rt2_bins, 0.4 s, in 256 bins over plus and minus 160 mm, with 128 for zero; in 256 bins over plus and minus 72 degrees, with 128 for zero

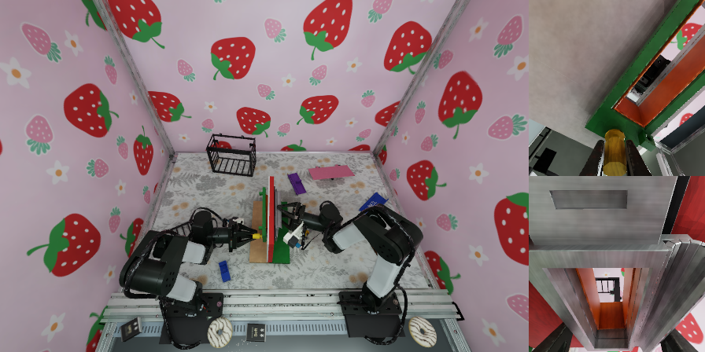R 280 1 158, 30 95 0, 0 0 100, 72. L 198 96 147, 4 -100 -5, 56 -2 83, 18. Camera -117 65 878, 62 -1 -78, -1 -100 0

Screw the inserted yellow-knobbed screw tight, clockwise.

0 128 128 128 128 128 128 169 128 126 127 128 110 128 248
